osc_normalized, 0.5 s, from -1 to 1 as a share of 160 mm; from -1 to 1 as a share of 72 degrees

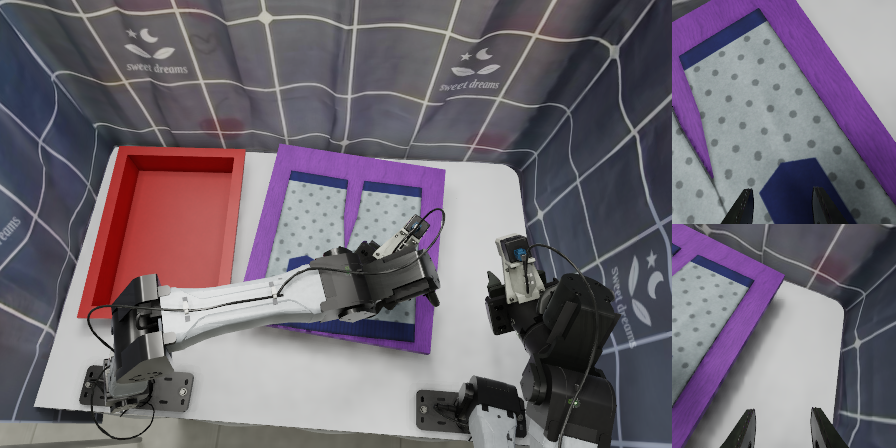R 197 -306 240, 78 9 -62, 29 -93 23, 36. L 229 -130 168, 56 -24 -79, -55 -83 -13, 36. Camera -37 -46 920, 40 1 -91, 7 -100 2

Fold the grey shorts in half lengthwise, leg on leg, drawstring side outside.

[0.367, -0.233, 0.014, 0.127, 0.031, -0.249, 0.23, 0.253, -0.268, -0.208, -0.098, 0.048, 0.264, 0.22]
